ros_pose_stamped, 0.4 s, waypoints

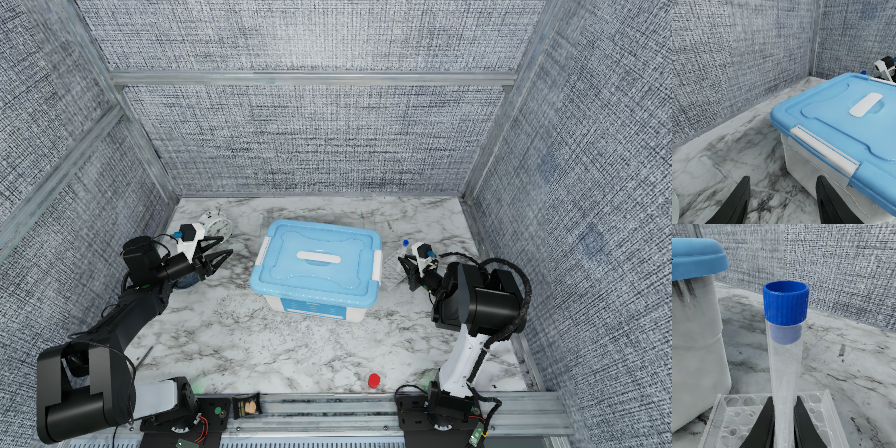R 389 -262 93, 80 58 -16, 59 -81 1, 13. L 349 236 220, 63 -76 -14, -77 -63 -3, 49. Camera -131 -53 877, 64 -1 -77, -1 -100 0
right_pose: {position: {x: 0.3892, y: -0.2616, z: 0.0930}, orientation: {x: -0.722, y: -0.238, z: -0.619, w: 0.197}}
right_gripper: {position: 0.0133}
left_pose: {position: {x: 0.3488, y: 0.2360, z: 0.2199}, orientation: {x: 0.679, y: -0.332, z: 0.596, w: 0.270}}
left_gripper: {position: 0.0494}

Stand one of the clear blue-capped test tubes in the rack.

right_pose: {position: {x: 0.3891, y: -0.2618, z: 0.0899}, orientation: {x: -0.728, y: -0.237, z: -0.613, w: 0.196}}
right_gripper: {position: 0.0000}
left_pose: {position: {x: 0.3490, y: 0.2360, z: 0.2201}, orientation: {x: 0.680, y: -0.333, z: 0.593, w: 0.273}}
left_gripper: {position: 0.0496}
